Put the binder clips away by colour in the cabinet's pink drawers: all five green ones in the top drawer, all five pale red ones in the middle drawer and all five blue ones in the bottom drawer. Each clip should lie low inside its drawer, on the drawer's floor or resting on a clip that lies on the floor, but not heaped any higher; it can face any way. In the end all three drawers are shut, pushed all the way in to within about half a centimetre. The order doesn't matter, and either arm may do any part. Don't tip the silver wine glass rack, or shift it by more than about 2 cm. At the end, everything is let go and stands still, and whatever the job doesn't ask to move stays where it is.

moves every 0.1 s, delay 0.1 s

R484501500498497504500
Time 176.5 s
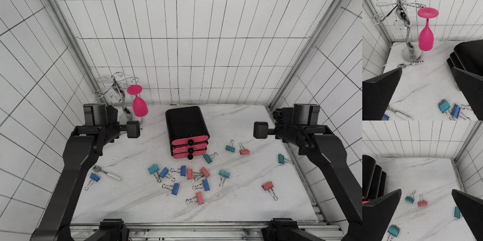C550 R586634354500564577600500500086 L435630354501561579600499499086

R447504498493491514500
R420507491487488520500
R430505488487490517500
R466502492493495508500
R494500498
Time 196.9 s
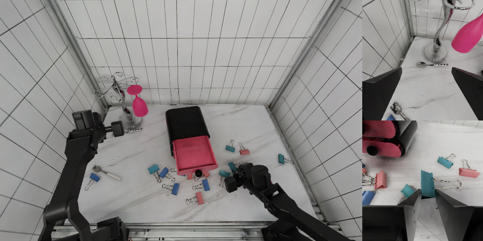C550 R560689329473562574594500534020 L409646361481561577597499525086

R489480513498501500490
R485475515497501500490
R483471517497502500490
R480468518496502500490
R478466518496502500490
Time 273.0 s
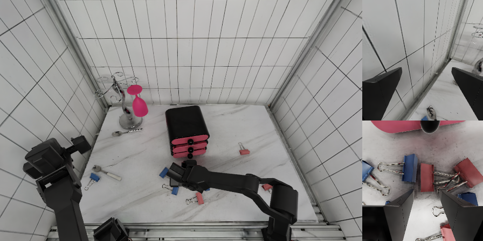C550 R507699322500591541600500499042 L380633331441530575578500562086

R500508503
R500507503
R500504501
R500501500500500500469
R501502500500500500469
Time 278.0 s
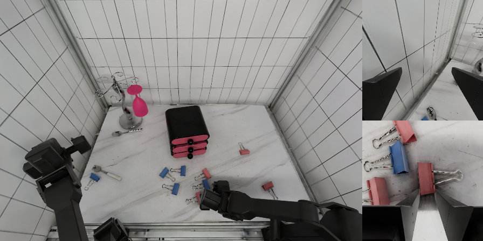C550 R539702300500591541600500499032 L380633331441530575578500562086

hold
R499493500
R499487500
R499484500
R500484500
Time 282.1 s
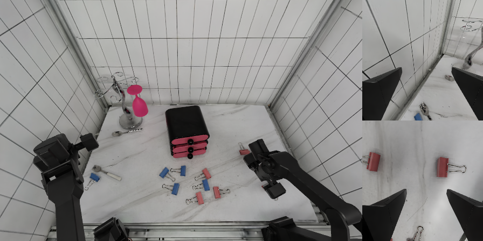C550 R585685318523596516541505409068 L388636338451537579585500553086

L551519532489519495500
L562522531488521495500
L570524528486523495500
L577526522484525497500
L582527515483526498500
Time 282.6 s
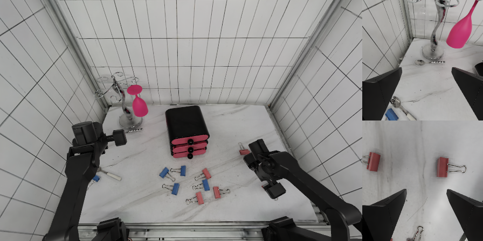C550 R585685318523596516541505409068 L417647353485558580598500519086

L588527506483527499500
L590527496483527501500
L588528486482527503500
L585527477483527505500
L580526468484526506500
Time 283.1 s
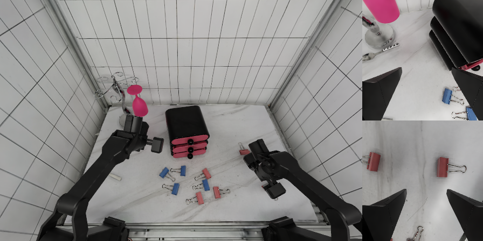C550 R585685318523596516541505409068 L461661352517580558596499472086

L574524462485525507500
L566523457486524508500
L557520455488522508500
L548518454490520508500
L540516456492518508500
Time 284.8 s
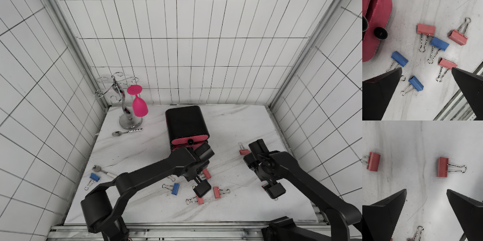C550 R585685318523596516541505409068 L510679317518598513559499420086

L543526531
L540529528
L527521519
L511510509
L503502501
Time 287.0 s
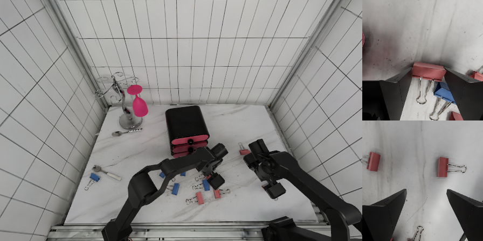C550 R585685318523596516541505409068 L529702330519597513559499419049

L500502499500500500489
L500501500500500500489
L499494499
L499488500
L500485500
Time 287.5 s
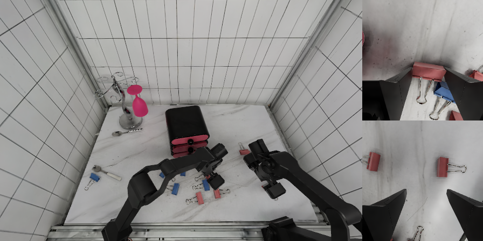C550 R585685318523596516541505409068 L529701330519597513559499419049

L501483500
L500487500
L500487500
L500485501
L500483500
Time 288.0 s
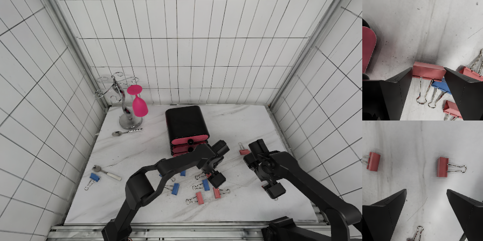C550 R585685318523596516541505409068 L529695330519597512559499419049

L500484500
L500485500
L500486500
L500484501
L500484500
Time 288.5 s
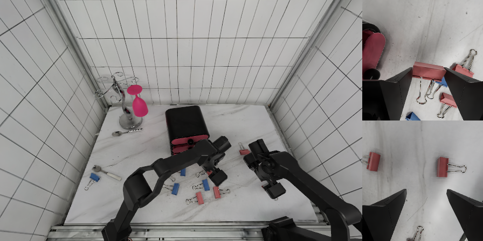C550 R585685318523596516541505409068 L529687330519597513559499419049

L500483500
L500485500
L501491500
L500497500
hold
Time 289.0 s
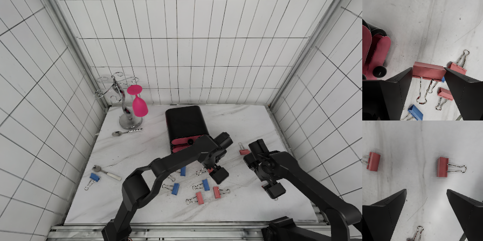C550 R585685318523596516541505409068 L529682330519597513559499419049

hold
L493494505500496500490
L470481515499487500490
L440464525498475499490
L412453527498465499490
L396449519498458500490
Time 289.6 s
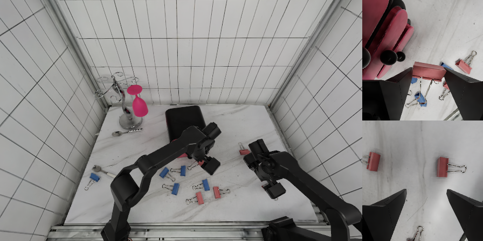C550 R585685318523596516541505409068 L513672336516597515576497435049

L390451504498455500490
L395457489499456499490
L409466477499461499490
L432476474499469499490
L459486481500480500490
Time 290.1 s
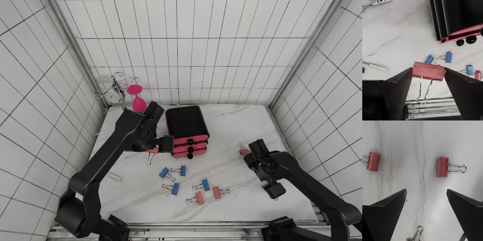C550 R585685318523596516541505409068 L463649334504598521600496501049

L485494492500492500490
L497499498
hold
hold
hold
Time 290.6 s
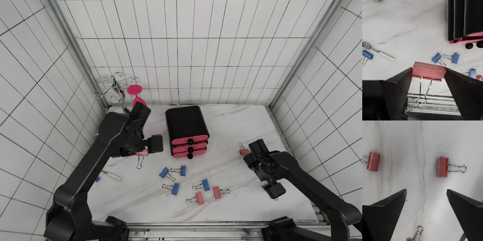C550 R585685318523596516541505409068 L456647330501598521599496513049

hold
L489508504500494499490
L462524511500482498490
L441538512500473498490
L448534506500477498490
L476516502500489499490
L495503500
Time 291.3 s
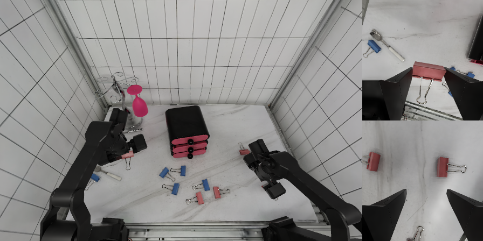C550 R585685318523596516541505409068 L437659333497598520591494541049

hold
hold
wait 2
R496498505500497499500
R486494517501489498500
R470488532504477497500
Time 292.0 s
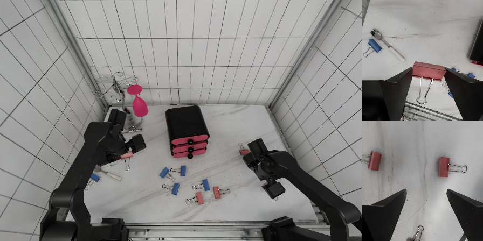C550 R583684319523596517544505410068 L436659333497598521591494542049

R451483543505467496500
R432480548507460495500
R417480546508457494500
R406482538509455494500
R400485527509456493500
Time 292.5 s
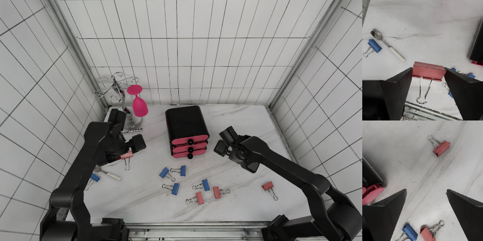C550 R553677340512591538589507454068 L436659333497598521591494542049

R401487516510460494500
R411491505509465495500
R431494498507474496500
R459497497505484497500
R484498499502493499500
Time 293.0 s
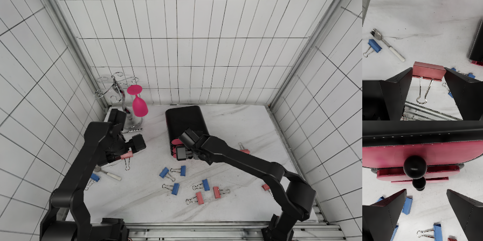C550 R511673345492585552599501513068 L436659333497598521591494542049

R497499501
hold
hold
hold
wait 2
R500505504501500500477
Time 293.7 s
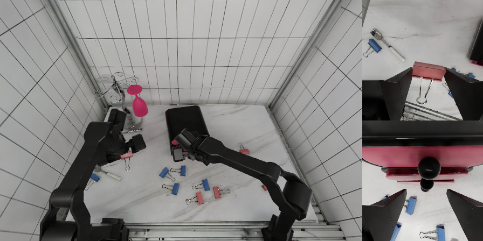C550 R509673345491585552599501516068 L436659333497598521591494542049

R500511507500500499477
R500508505500500500491
R500508504500500500509
R499510507
R498512508
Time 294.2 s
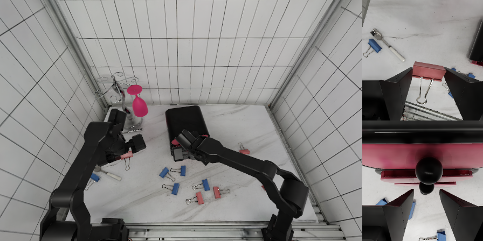C550 R508676348491584553599500516043 L436659333497598521591494542049

R499512508
R499510506
R499508504
R499504502500500500478
R500501501500500500478
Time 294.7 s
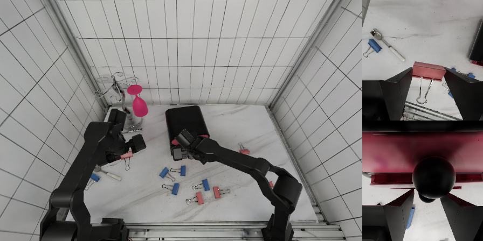C550 R508681351491584553599500516037 L436659333497598521591494542049

R500501499500500500489
R500500500500500500494
R501500500500500500494
R501500500500500500494
R502501494499500499504
R502500488
R502500484
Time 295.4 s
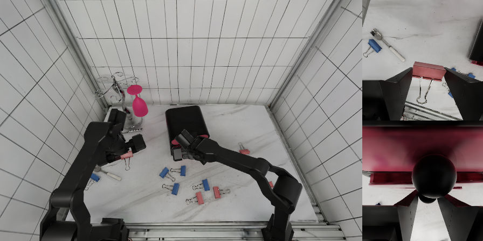C550 R508682349491585552599500517027 L436659333497598521591494542049

R502501484499500500500
R503501485
R503501485498500500500
R503500485
R502500487
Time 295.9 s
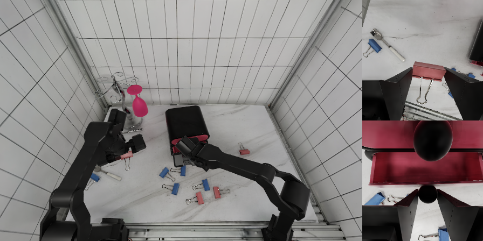C550 R509682342491586551599500517027 L436659333497598521591494542049

R502501487499500500500
R502501486
R503501485498500499500
R503501484
R502500485
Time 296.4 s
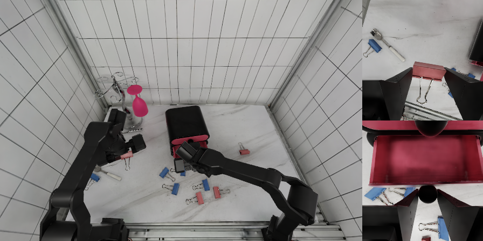C550 R511682335491586550599500517027 L436659333497598521591494542049

R502501485499500500500
R503501485
R503501487499500499500
R502501487499499499500
R502501486498500500500
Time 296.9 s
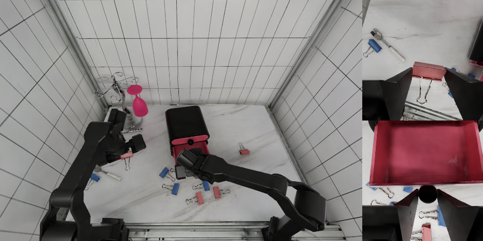C550 R512682328492587548599500516027 L436659333497598521591494542049

R502501484
R503501484498500499500
R503501484
R503502484
R503501485499499500500
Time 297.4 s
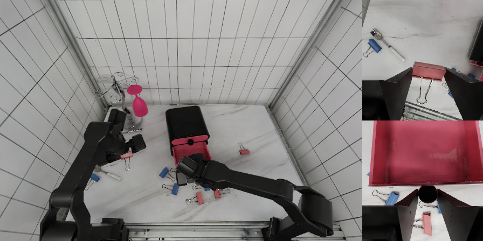C550 R513682321492588546599500516027 L436659333497598521591494542049

R503501488
R502501490
R501501491
R501501494499500500518
R500501497499500500518
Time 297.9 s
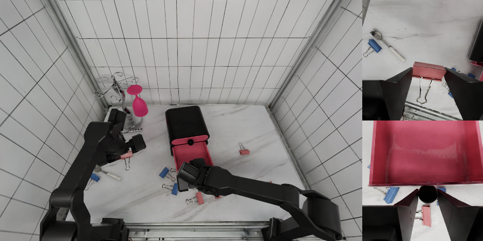C550 R514682317492588546599500517030 L436659333497598521591494542049

R500501499499500500512
hold
hold
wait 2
R500498497
R501497494
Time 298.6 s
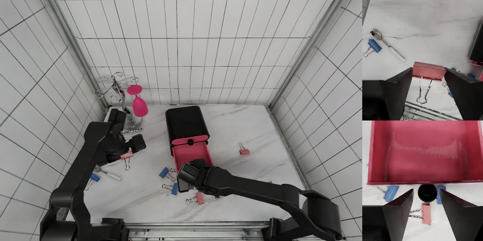C550 R514682316492589545599500517044 L436659333497598520591494542049

R501491494501500500524
R501487496500500500524
R500484497500500500512
R500484498
R501485497
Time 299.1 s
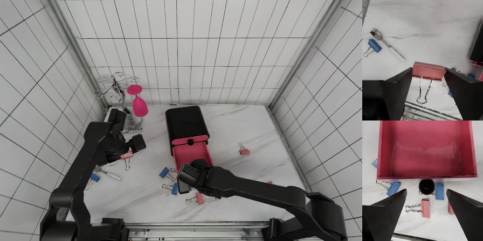C550 R515677314493589545599500517068 L436659333497598520591494542049

R501490498
R500495499
hold
hold
hold
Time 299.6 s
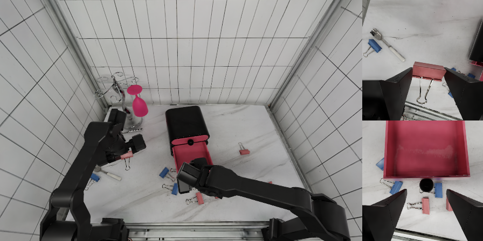C550 R515673313492589545599500517067 L436659333497598520591494542049

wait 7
R507496505500503501500
R526485515501512504500
R551471526502523508500
R574463528503533512500
R590460521504538514500
R596462509505540514500
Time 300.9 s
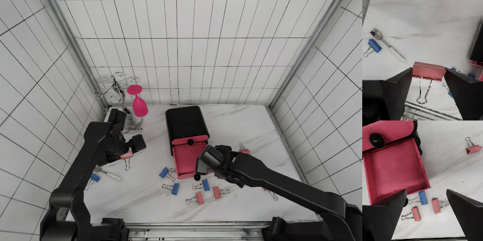C550 R537661322498587550598513482067 L436659333497598520591494542049

R593468496506540514500
R579476484506536512500
R560485481506528510500
R536492486504517506500
R514498494501507502500
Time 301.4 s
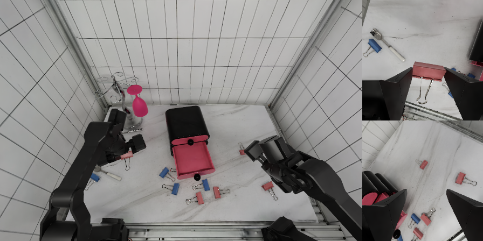C550 R575648319513582556566535434067 L436659333497598520591494542049

R502500498
hold
hold
hold
L504500502500502500490
L516502509500507501490
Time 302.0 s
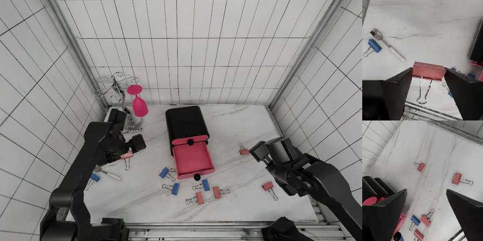C550 R577647318514582556564536432067 L437659333497598521591494542049

L533504516500513501490
L550505521500518501490
L564507521501522502490
L575510517501525502490
L583513509501527502490
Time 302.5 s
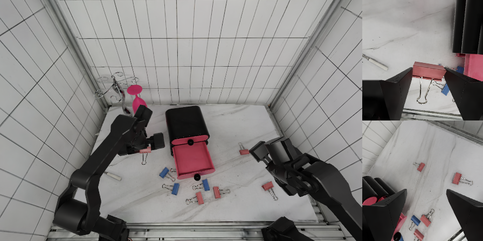C550 R577647318514582556564536432067 L459662342501598521599495515049

L586515500501527502490
L582515492501525502490
L571514487501521501490
L555512486501516501490
L533508490501509501490
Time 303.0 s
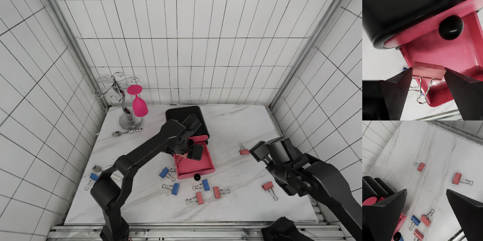C550 R577647318514582556564536432067 L499669340508598520596498473049

L513504496501504501490
L502501500
hold
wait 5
L501506500
L501512501
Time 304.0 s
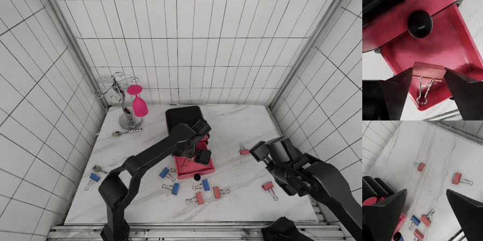C550 R577647318514582556564536432067 L504671338508597521595499467049

L500515500
L501515500499500500490
L501515500
L501515500499501500490
L500515501
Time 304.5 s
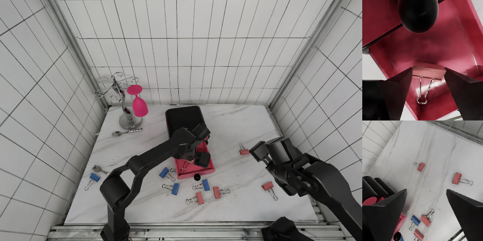C550 R577647318514582556564536432067 L504678338507598520595500467048

L500510500
L500507500
L501507500
L501503500500500500514
L501500500500500500510
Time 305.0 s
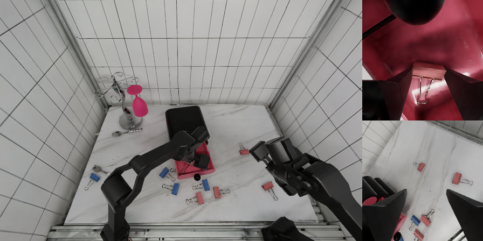C550 R577647318514582556564536432067 L504683338508598520594499467049

L500500500500500500507
L500499500500500500495
L500493499500500500505
L500487499
L500484500
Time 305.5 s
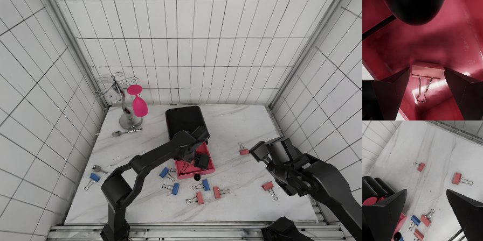C550 R577647318514582556564536432067 L504682338508598520594499466058

L500484500
L499484500
L501485500
L500485500500500500511
L500485500500500500511
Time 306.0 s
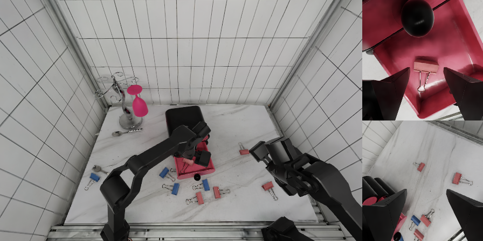C550 R577647318514582556564536432067 L505674338508598520594499466060

L500491500500500500506
L500497499
hold
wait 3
L494499502500498500500
L478498508500493499500
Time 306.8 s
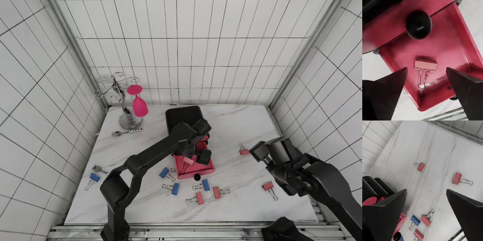C550 R577647318514582556564536432067 L504671338508598520594499467067

L456497514499487499500
L436497516499482499500
L423498511499478499500
L415500504499475499500
L415501495499473499500
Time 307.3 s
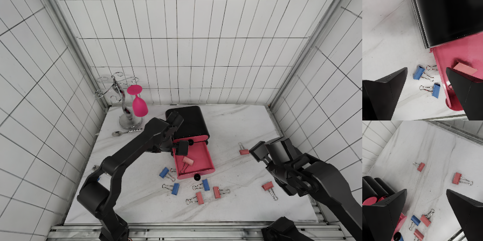C550 R577647318514582556564536432067 L476670344503598520600498494067

L419504487500474499500
L429505481500476499500
L443507478500479499500
L459505481500483499500
L476504488500490499500
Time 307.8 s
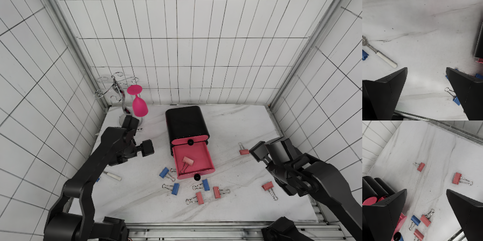C550 R577647318514582556564536432067 L441671336496598520594497535067

L491501495500496499500
L499501498
hold
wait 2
R503511503497502499500
R511539508490506498500
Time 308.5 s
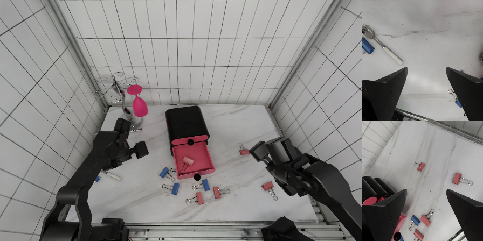C550 R578648318514582555563535431067 L436672333495598520591496541067

R524574508480512498500
R535596498474516501500
R539599482473518503500
R532583471477516505500
R519553474485511505500
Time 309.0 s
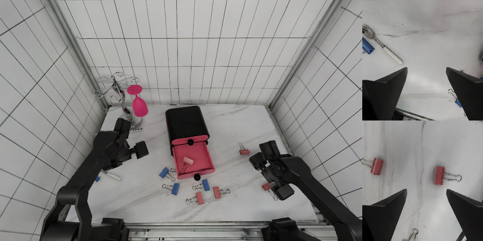C550 R592686315522596518544506410067 L437672333496598520591496541067

R507521488494505503500
R501504498
hold
hold
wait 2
R500504500500500500476
